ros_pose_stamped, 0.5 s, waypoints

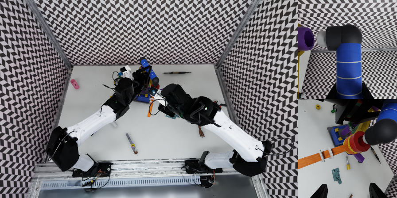R 253 -76 333, 66 25 -71, 71 -52 48, 59. L 397 -10 360, 82 -57 4, -3 2 100, 30. Camera -92 19 943, 49 -3 -87, -3 -100 2
right_pose: {position: {x: 0.2531, y: -0.0765, z: 0.3328}, orientation: {x: 0.786, y: 0.485, z: 0.376, w: 0.074}}
right_gripper: {position: 0.0593}
left_pose: {position: {x: 0.3968, y: -0.0097, z: 0.3599}, orientation: {x: 0.616, y: 0.321, z: 0.333, w: 0.638}}
left_gripper: {position: 0.0295}

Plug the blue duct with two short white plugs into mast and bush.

right_pose: {position: {x: 0.2528, y: -0.0766, z: 0.3328}, orientation: {x: 0.786, y: 0.485, z: 0.376, w: 0.074}}
left_pose: {position: {x: 0.3981, y: -0.0108, z: 0.3520}, orientation: {x: 0.620, y: 0.322, z: 0.330, w: 0.634}}
left_gripper: {position: 0.0000}
